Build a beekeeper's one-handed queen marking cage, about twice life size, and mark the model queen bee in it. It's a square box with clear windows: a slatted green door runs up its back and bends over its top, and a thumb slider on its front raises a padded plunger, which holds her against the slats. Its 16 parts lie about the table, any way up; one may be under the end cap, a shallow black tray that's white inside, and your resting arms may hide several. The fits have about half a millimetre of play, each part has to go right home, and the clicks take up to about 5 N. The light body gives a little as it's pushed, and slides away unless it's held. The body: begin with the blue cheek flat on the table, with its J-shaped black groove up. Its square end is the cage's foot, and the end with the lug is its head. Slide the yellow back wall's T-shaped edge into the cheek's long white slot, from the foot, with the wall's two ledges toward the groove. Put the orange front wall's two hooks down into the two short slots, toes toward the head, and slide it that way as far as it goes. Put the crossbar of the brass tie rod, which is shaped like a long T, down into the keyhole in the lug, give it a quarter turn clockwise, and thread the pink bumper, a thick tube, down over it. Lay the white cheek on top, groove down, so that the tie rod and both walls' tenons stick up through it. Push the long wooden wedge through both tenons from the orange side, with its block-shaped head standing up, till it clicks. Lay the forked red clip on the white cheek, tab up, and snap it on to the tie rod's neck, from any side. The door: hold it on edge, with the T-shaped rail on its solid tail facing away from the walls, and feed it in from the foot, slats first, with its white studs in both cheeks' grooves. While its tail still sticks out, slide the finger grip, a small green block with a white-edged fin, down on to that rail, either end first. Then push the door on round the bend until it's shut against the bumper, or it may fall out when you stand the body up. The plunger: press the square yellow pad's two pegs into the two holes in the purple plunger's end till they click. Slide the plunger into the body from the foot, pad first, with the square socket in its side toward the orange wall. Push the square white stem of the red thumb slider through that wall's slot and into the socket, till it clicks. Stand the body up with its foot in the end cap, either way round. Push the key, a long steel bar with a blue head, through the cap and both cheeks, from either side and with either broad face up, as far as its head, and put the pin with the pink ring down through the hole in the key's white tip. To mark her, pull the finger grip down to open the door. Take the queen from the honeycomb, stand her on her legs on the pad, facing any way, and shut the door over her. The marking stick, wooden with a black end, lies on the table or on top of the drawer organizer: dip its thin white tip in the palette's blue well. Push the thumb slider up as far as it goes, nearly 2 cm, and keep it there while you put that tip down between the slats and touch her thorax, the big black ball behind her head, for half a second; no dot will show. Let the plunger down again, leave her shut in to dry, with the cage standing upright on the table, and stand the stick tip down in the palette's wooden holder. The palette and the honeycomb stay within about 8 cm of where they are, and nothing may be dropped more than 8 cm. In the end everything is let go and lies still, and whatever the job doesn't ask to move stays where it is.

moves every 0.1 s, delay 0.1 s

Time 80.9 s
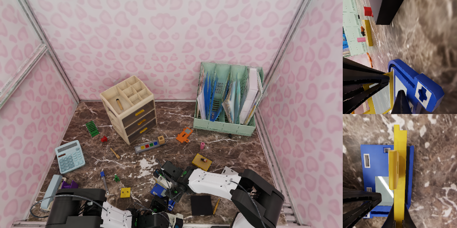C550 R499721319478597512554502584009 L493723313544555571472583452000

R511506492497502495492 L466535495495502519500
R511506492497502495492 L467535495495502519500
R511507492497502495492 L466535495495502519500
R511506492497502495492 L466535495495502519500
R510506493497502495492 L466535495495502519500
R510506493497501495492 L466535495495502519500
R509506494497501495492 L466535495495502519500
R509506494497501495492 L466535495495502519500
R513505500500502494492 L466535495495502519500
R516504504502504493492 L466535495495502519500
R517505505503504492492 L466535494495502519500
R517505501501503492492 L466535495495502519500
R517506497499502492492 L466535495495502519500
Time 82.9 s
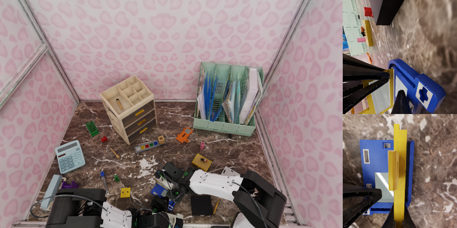C550 R500721317479597512555502583009 L493723313544555570472583452000

R518509488494499491492 L466535495495502520500
R518509488495499491492 L466535495495502520500
R518509488495499491492 L466535495495502520500
R518509488495499492492 L466535495495502520500
R518509488495499492492 L466535495495502520500
R518509488495499492492 L466535495495502520500
R517509488495499492492 L466535495495502520500
R506503497498500497492 L465535495495502520500
R494497505502501502492 L465535495495502520500
R494497505502500502492 L465535495495502520500
R494497505502500502514 L465535495495502520500
R495497505502500502511 L465535495495502520500
R494497506502500502508 L465535495495502520500
R487494516507501506500 L465535495495502520500
R482492522509502508500 L465535495495502520500
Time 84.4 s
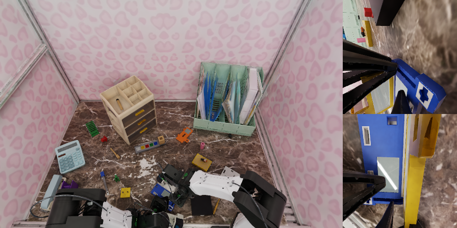C550 R504722312484599504554505584019 L493723313545555570472583452000

R481492523510502508500 L465535495495502520500
R482492521509502508500 L472529495496502516500
R483492518508501507500 L479522495497502513500
R485493515506501506500 L484516496498502509500
R488494511505501505500 L489512497499501507500
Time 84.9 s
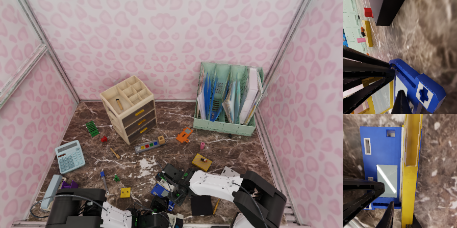C550 R502721315481598509554503584019 L493723313545555570472583452000

R491496508503501504500 L490510497499501506500
R496498504 L493507498499501504500
L496505499499501503500
L498503499499501502500
L500501499500501500500
